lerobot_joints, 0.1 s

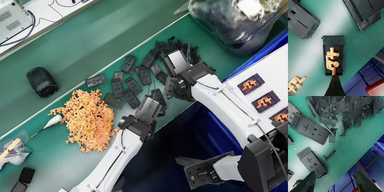R joints 10 96 67 -55 7 43, 318 -193 89, 14 -10 -99, -54 -84 1, 68. L joints -48 102 65 -43 -3 -15, 242 -21 50, 16 -9 -98, -53 -85 -1, 1. Camera 152 -2 779, 27 -8 -96, -31 -95 0
{"right_j1.pos": 10.4, "right_j2.pos": 95.6, "right_j3.pos": 67.5, "right_j4.pos": -54.8, "right_j5.pos": 7.1, "right_j6.pos": 42.5, "right_grip.pos": 73, "left_j1.pos": -47.5, "left_j2.pos": 101.9, "left_j3.pos": 65.0, "left_j4.pos": -43.0, "left_j5.pos": -3.3, "left_j6.pos": -15.2, "left_grip.pos": 1}

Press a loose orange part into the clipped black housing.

{"right_j1.pos": 10.4, "right_j2.pos": 95.6, "right_j3.pos": 67.5, "right_j4.pos": -54.8, "right_j5.pos": 7.1, "right_j6.pos": 42.5, "right_grip.pos": 74, "left_j1.pos": -45.8, "left_j2.pos": 109.1, "left_j3.pos": 71.5, "left_j4.pos": -47.5, "left_j5.pos": -1.4, "left_j6.pos": -13.1, "left_grip.pos": 2}
